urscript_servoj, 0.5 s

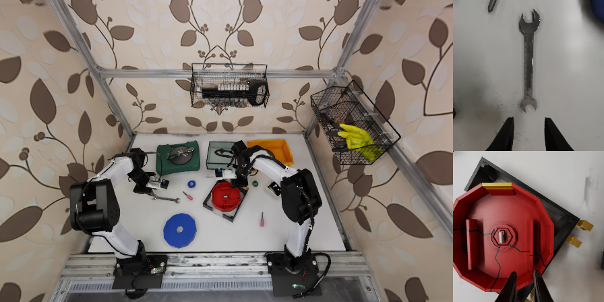R joints 28 109 85 -58 -20 -62, 315 -72 95, -5 36 -93, 100 4 -4, 20. L joints 6 99 69 -62 9 106, 296 309 72, -3 -17 -99, -99 16 1, 33. Camera -121 -35 885, 63 -1 -78, -1 -100 0
servoj([0.4855, 1.9062, 1.4887, -1.0199, -0.3425, -1.0839]) # right
rq_move(200) # right
servoj([0.0975, 1.7360, 1.2038, -1.0821, 0.1517, 1.8470]) # left
rq_move(166) # left

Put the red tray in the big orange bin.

servoj([0.4903, 1.8692, 1.4823, -0.9858, -0.3609, -1.0726]) # right
rq_move(202) # right
servoj([0.0975, 1.7344, 1.2038, -1.0821, 0.1517, 1.8469]) # left
rq_move(167) # left
